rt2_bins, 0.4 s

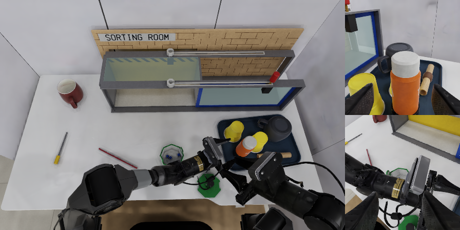R 137 -162 291, 56 62 -55, 66 -73 -16, 46. L 235 -210 133, 41 -90 -16, -91 -41 -1, 63. Camera 2 2 868, 45 -1 -89, 0 -100 1

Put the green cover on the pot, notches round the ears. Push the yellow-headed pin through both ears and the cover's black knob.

0 130 131 118 122 133 128 141 158 204 147 177 132 151 91
